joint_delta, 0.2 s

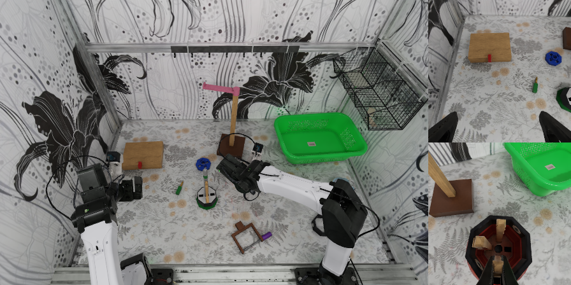R joints 50 105 81 -49 47 67, 344 -81 154, 70 -31 -65, -41 -91 0, 10. L joints 22 48 54 -51 17 15, 245 357 240, 74 0 -67, 0 -100 0, 91. Camera -143 68 919, 63 0 -78, -1 -100 0

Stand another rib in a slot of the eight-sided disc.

R484423397660445319490 L500500500500500500499
